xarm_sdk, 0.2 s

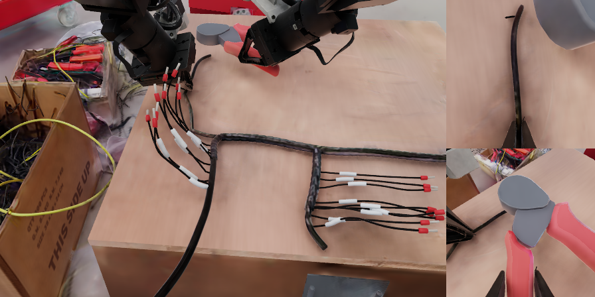R 553 1 64, 50 57 -66, 74 -67 -2, 27. L 530 109 17, 42 -36 -83, -20 -93 31, 4. Camera -38 25 379, 74 3 -67, 4 -100 0
right.set_servo_cartesian([552.8, 0.7, 63.8, -178.2, -48.9, 46.2])
right.set_gripper_position(248)
left.set_servo_cartesian([529.9, 109.4, 16.6, 159.8, -27.3, -2.4])
left.set_gripper_position(39)

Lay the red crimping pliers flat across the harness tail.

right.set_servo_cartesian([546.4, 18.0, 37.5, -176.2, -47.6, 47.3])
right.set_gripper_position(0)
left.set_servo_cartesian([529.9, 109.1, 16.8, 159.8, -27.3, -2.4])
left.set_gripper_position(0)
